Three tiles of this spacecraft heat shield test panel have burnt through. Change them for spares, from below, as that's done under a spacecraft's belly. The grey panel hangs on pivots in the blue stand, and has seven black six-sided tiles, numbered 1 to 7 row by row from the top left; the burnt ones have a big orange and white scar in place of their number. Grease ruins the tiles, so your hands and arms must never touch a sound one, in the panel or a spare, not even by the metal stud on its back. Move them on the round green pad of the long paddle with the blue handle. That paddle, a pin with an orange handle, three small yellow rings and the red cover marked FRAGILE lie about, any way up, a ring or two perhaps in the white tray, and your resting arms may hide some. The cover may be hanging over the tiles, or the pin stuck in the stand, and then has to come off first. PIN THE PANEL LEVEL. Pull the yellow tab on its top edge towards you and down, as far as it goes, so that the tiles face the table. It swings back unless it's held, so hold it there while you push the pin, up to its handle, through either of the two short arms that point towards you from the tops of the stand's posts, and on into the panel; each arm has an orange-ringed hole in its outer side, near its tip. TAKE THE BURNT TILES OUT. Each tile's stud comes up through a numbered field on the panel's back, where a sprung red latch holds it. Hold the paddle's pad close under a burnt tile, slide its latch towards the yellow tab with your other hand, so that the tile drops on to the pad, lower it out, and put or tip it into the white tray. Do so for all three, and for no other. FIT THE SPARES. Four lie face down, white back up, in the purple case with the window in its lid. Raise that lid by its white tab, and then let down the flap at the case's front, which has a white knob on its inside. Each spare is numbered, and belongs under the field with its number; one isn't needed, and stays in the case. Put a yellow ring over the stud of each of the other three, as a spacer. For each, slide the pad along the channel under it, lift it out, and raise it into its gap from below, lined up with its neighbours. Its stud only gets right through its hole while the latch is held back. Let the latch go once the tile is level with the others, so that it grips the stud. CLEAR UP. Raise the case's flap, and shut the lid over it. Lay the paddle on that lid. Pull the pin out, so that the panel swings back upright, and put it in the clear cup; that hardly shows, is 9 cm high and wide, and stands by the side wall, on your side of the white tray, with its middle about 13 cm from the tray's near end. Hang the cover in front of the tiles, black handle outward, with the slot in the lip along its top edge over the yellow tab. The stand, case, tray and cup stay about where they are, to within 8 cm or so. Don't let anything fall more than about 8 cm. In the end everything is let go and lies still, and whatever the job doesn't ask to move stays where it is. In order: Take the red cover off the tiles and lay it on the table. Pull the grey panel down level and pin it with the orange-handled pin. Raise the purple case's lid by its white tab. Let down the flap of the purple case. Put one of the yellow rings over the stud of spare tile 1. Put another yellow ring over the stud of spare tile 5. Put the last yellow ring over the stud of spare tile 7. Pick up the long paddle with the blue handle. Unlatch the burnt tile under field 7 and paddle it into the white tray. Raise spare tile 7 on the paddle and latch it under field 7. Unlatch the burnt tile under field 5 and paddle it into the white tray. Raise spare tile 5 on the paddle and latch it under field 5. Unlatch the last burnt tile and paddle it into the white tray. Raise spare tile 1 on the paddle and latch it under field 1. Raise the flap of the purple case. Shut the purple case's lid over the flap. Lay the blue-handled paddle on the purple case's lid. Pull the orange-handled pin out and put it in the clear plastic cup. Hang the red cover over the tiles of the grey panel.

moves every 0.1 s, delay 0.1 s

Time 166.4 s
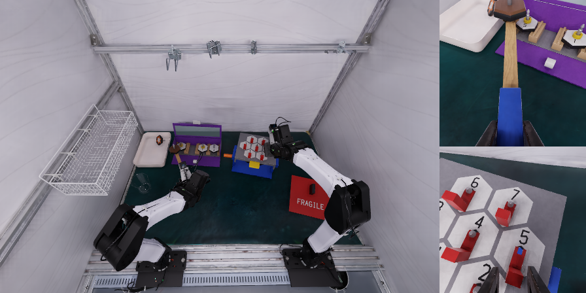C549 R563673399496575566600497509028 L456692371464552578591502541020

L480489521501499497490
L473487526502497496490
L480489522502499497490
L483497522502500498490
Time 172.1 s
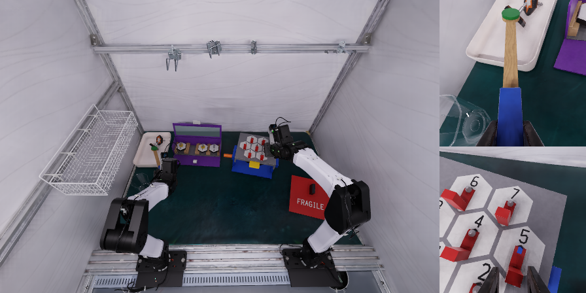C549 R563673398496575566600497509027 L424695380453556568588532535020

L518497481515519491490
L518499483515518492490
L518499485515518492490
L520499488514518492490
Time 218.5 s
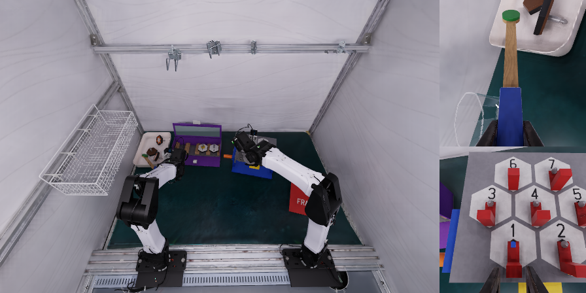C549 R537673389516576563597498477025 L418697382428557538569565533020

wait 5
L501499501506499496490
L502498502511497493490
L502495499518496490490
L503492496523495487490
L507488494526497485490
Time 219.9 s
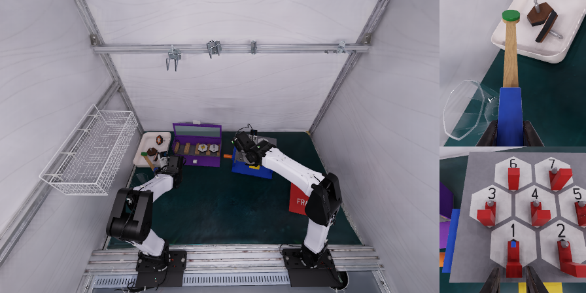C549 R537673389516576563597498477025 L421695377434555552575545548020

L542494493518518488490
L540495493517518488490
L540496493516518488490
L539496496515518489490
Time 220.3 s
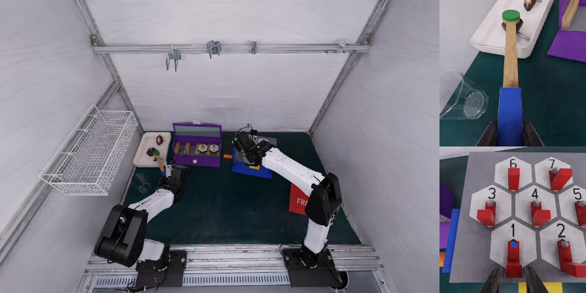C549 R537673389516576563597498477025 L433695372449552568586533539020

L539496497515519489490
L537497499514518489490
L536496500513518488490
L535495503512517488490
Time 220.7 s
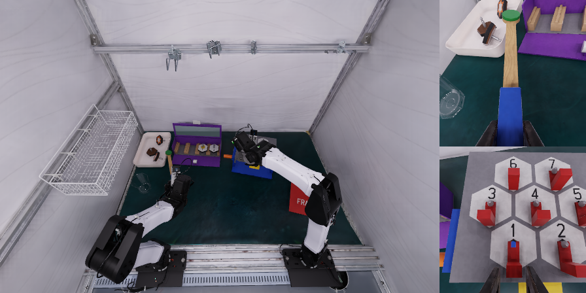C549 R537673389516576563597498477025 L443697368465549580593524527020

L534495504512517488490
L533495505511517489490
L533496505511517489490
L533496505510517489490
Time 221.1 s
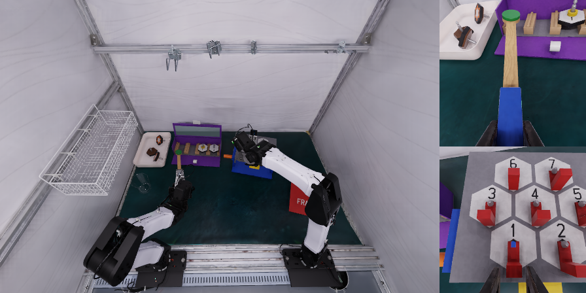C549 R537673389516576563597498477025 L450699367479546586598516515020

L533498504509517489490
L532499503508517489490
L532499503508517489490
L531500502507517489490
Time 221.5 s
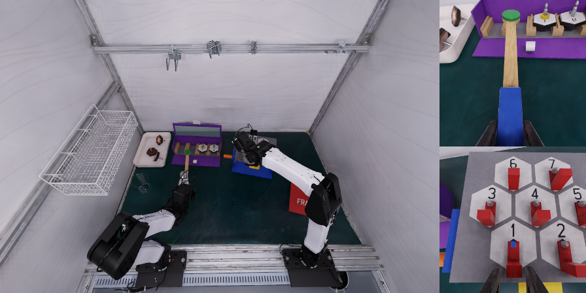C549 R537673389516576563597498477025 L457702367493544589600509504020

L530501500506516489490
L527504501504515490490
L524507502503513491490
L519503502503511492490
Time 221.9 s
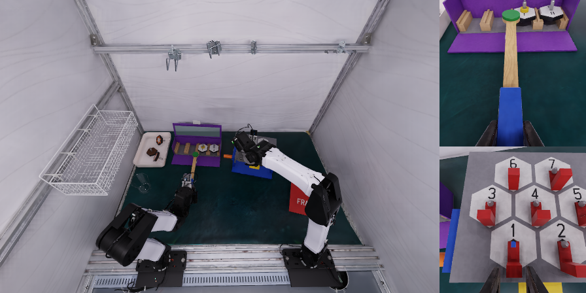C549 R537673389516576563597498477025 L463707366505545589600503493020

L514502504503507494490
L511499507503505495490
L509500508502504497490
L509498509502503497490
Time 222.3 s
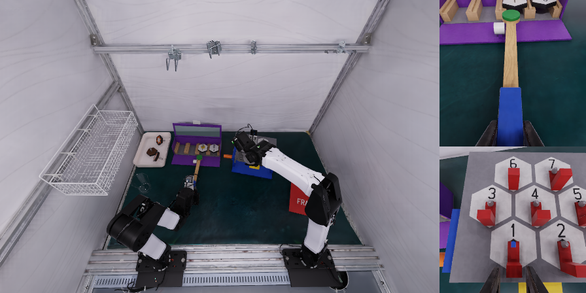C549 R537673389516576563597498477025 L465712366509549587599502489020

L509494511503503496490
L509493513503502496490
L508494513503502496490
L507495513503502497490
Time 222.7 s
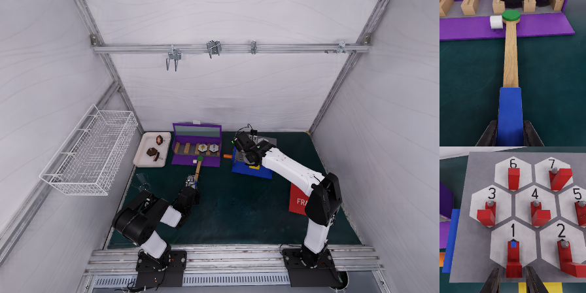C549 R537673389516576563597498477025 L466714368508550586599503489020

L506495510503502497490
L506493508503502496490
L505491507504502496490
L505491507504502496490
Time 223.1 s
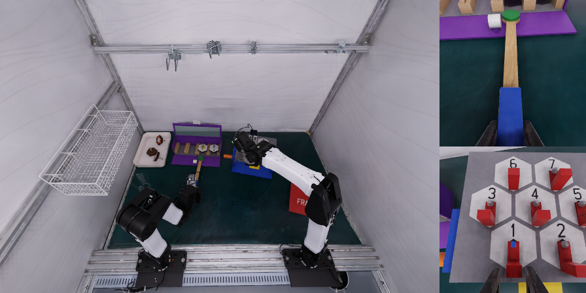C549 R537673389516576563597498477025 L466715369508551586599503489020

L505491506504502496490
L505491506504502496490
L505491506504502496490
L505492505503502497490
L504495503502502498490
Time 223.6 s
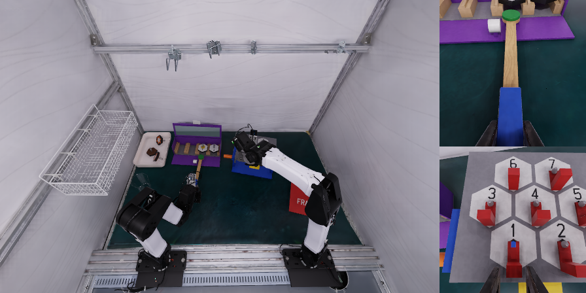C549 R537673389516576563597498477025 L467714370509549586599502488020

L502498501
hold
hold
hold
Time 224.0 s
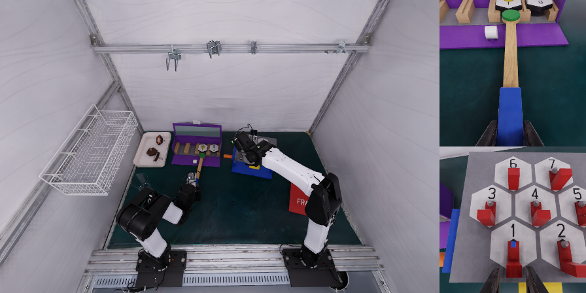C549 R537673389516576563597498477025 L468712371511548587599500487020

L499501499
L499501499
L499502498
L499501499
L499501499
L499501499
L499501499
L499503501
L498505504498499501490
L499505504
L500506504
L501507503498499501490
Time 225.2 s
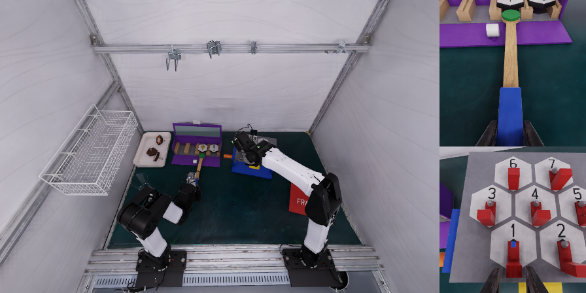C549 R537673389516576563597498477025 L467713371510549587599501488020

L501507502
L501502503
L501499503
L501499503
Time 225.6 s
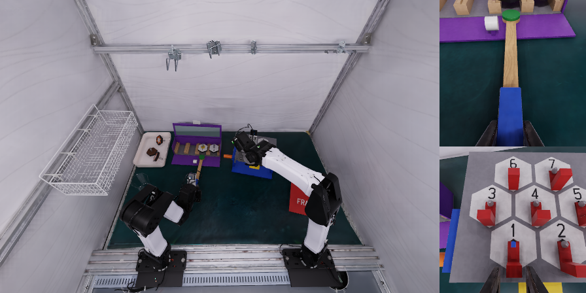C549 R537673389516576563597498477025 L467716371510551586599501488020

L501499503
L501499503
L501499503
L501499503
L501499503
L500499502
hold
L499501497
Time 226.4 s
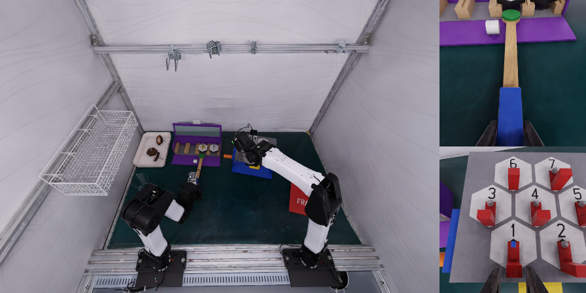C549 R537673389516576563597498477025 L467715373509550586599502489020

L499501497
L499501497
L501501497499501500490
L503501496
L503502496
L502502496
L501501497
